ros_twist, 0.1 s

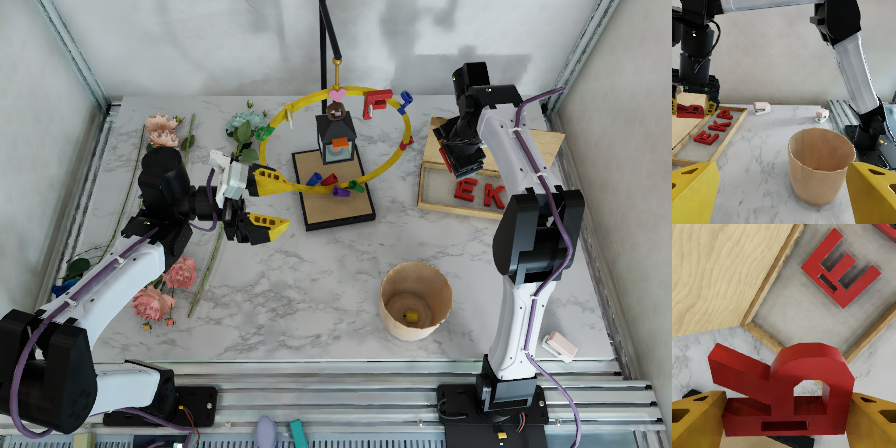R 470 -260 142, 29 2 -96, -88 -38 -27, 57. L 256 67 295, -2 -100 -1, -100 2 2, 63. Camera -158 -9 950, 50 -1 -87, -1 -100 1

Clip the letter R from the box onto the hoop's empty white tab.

right_twist: {linear: {x: -0.061, y: 0.026, z: 0.133}, angular: {x: -0.35, y: -0.62, z: 0.96}}
right_gripper: {position: 0.016}
left_twist: {linear: {x: 0.000, y: 0.000, z: 0.000}, angular: {x: 0.00, y: 0.00, z: 0.00}}
left_gripper: {position: 0.064}
